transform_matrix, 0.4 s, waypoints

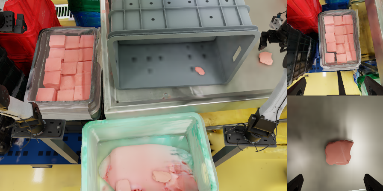R 376 -555 78, 3 1 -100, -5 -100 -1, 95. L 270 486 277, 48 1 -88, 1 -100 -1, 95. Camera -317 7 938, 45 0 -89, 3 -100 2
right matrix: 0.998 -0.051 0.031 0.376 -0.052 -0.999 0.009 -0.555 0.030 -0.011 -0.999 0.078; gripper: 0.095
left matrix: 0.878 0.008 0.479 0.270 0.003 -1.000 0.011 0.486 0.479 -0.008 -0.878 0.277; gripper: 0.095

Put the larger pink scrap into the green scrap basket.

right matrix: 0.999 -0.052 -0.010 0.380 -0.052 -0.999 0.006 -0.561 -0.010 -0.006 -1.000 0.066
